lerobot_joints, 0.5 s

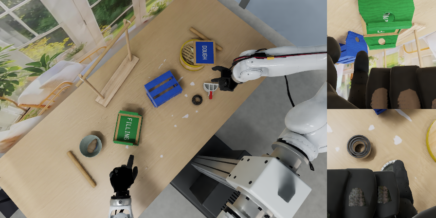R joints -68 0 38 -126 162 0 -62, 338 -301 166, 90 4 -44, 43 -19 88, 55, tips -21 -122 181, -13 -199 187, 3 -140 115, 13 -136 104, 23 -130 90. L joints 55 -1 -8 -107 40 -10 40, 343 250 177, -7 -59 -81, 92 -35 18, 24, tips -26 135 182, -25 179 184, -9 137 114, 2 136 103, 13 133 91. Camera 287 129 1130, 12 -16 -98, -75 -66 1
{"right_j1.pos": -67.7, "right_j2.pos": 0.1, "right_j3.pos": 38.4, "right_j4.pos": -126.3, "right_j5.pos": 162.0, "right_j6.pos": 0.2, "right_j7.pos": -62.1, "right_grip.pos": 58, "right_thumb_x.pos": -21.1, "right_thumb_y.pos": -121.9, "right_thumb_z.pos": 180.6, "right_index_x.pos": -12.8, "right_index_y.pos": -198.5, "right_index_z.pos": 186.6, "right_middle_x.pos": 3.4, "right_middle_y.pos": -139.5, "right_middle_z.pos": 114.5, "right_ring_x.pos": 12.7, "right_ring_y.pos": -136.3, "right_ring_z.pos": 103.7, "right_little_x.pos": 22.7, "right_little_y.pos": -130.2, "right_little_z.pos": 90.5, "left_j1.pos": 55.3, "left_j2.pos": -0.7, "left_j3.pos": -7.5, "left_j4.pos": -106.6, "left_j5.pos": 39.9, "left_j6.pos": -9.6, "left_j7.pos": 40.4, "left_grip.pos": 25, "left_thumb_x.pos": -25.7, "left_thumb_y.pos": 135.1, "left_thumb_z.pos": 181.6, "left_index_x.pos": -24.6, "left_index_y.pos": 179.4, "left_index_z.pos": 184.3, "left_middle_x.pos": -8.7, "left_middle_y.pos": 136.8, "left_middle_z.pos": 113.7, "left_ring_x.pos": 2.0, "left_ring_y.pos": 135.7, "left_ring_z.pos": 103.1, "left_little_x.pos": 12.9, "left_little_y.pos": 132.6, "left_little_z.pos": 90.6}

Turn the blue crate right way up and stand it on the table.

{"right_j1.pos": -63.8, "right_j2.pos": -18.4, "right_j3.pos": 37.8, "right_j4.pos": -129.7, "right_j5.pos": 149.8, "right_j6.pos": -16.4, "right_j7.pos": -78.8, "right_grip.pos": 66, "right_thumb_x.pos": -23.4, "right_thumb_y.pos": -120.0, "right_thumb_z.pos": 180.8, "right_index_x.pos": -15.0, "right_index_y.pos": -201.1, "right_index_z.pos": 186.8, "right_middle_x.pos": 3.4, "right_middle_y.pos": -139.5, "right_middle_z.pos": 114.5, "right_ring_x.pos": 12.8, "right_ring_y.pos": -136.3, "right_ring_z.pos": 103.7, "right_little_x.pos": 22.6, "right_little_y.pos": -130.2, "right_little_z.pos": 90.4, "left_j1.pos": 55.3, "left_j2.pos": -0.7, "left_j3.pos": -7.5, "left_j4.pos": -106.6, "left_j5.pos": 39.9, "left_j6.pos": -9.6, "left_j7.pos": 40.4, "left_grip.pos": 28, "left_thumb_x.pos": -25.0, "left_thumb_y.pos": 135.6, "left_thumb_z.pos": 181.4, "left_index_x.pos": -24.0, "left_index_y.pos": 178.6, "left_index_z.pos": 184.0, "left_middle_x.pos": -8.7, "left_middle_y.pos": 136.8, "left_middle_z.pos": 113.8, "left_ring_x.pos": 2.0, "left_ring_y.pos": 135.7, "left_ring_z.pos": 103.1, "left_little_x.pos": 12.9, "left_little_y.pos": 132.6, "left_little_z.pos": 90.6}
